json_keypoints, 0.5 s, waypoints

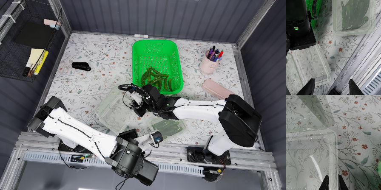R 200 75 94, 33 68 -66, 86 -51 -10, 12. L 13 40 182, 61 -12 -79, -74 -44 -51, 49. Camera -158 12 854, 48 2 -88, 8 -100 2
{"right": {"points": [161.3, -7.2, 172.7, 186.8, 82.6, 95.7, 214.0, 66.5, 92.5]}, "left": {"points": [-59.7, 54.7, 276.7, -12.7, 24.9, 164.9, 38.9, 55.4, 200.0]}}

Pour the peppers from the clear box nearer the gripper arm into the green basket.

{"right": {"points": [160.4, 2.6, 135.3, 185.2, 89.5, 55.7, 202.1, 79.4, 52.4]}, "left": {"points": [-59.6, 54.9, 276.9, -12.7, 24.8, 165.0, 39.4, 55.7, 200.5]}}
